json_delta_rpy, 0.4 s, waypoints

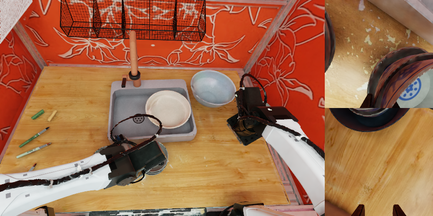R 286 -336 139, 31 -26 -91, -87 -46 -16, 32. L 182 29 81, 34 -13 -93, 49 -82 29, 17. Camera 0 0 717, 56 -7 -83, -3 -100 7

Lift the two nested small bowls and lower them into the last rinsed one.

{"right": {"position": {"x": 24.3, "y": -71.6, "z": 11.0}, "rotation": {"roll": -3.4, "pitch": -3.0, "yaw": -15.8}}, "left": {"position": {"x": -0.7, "y": 3.8, "z": -6.3}, "rotation": {"roll": 0.9, "pitch": 0.2, "yaw": 0.4}, "grip": 0.00}}
